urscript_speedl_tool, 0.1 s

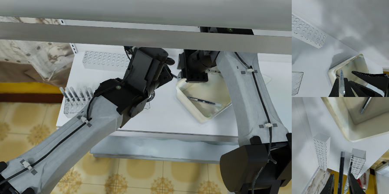R 109 535 363, -33 90 28, 6 32 -95, 25. L 40 501 352, 32 59 74, 77 -62 15, 9. Camera 711, 0 89 46, 100 0 0

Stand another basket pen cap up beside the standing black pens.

speedl(in_tool([0.048, 0.020, 0.016, -0.06, -0.06, -1.07]), a=5) # right
rq_move(182) # right
speedl(in_tool([0.019, -0.059, 0.002, 0.65, -0.21, 0.73]), a=5) # left
rq_move(250) # left
